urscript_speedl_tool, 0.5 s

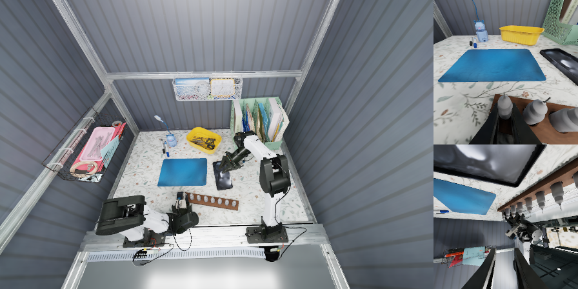R 21 729 421, -70 63 -35, 44 -2 -90, 27. L -190 856 319, -2 34 94, 100 1 2, 20. Camera 892, -1 77 63, 100 1 0

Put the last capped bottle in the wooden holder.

speedl(in_tool([0.000, 0.000, 0.000, 0.00, 0.00, 0.00]), a=5) # right
rq_move(179) # right
speedl(in_tool([-0.004, -0.003, 0.000, 0.01, -0.02, 0.02]), a=5) # left
rq_move(165) # left
